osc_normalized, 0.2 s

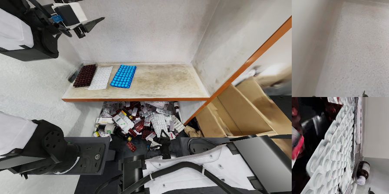R 137 -110 39, 94 1 -35, 35 -12 93, 58. L 375 158 640, 49 -86 11, -8 -17 -98, 41. Camera 1 1 688, 58 1 -81, 0 -100 -1

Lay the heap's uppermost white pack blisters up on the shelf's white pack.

[0.000, 0.000, 0.000, 0.000, 0.000, 0.000, -0.14, 0.002, -0.031, -0.015, -0.037, 0.097, 0.066, 0.08]
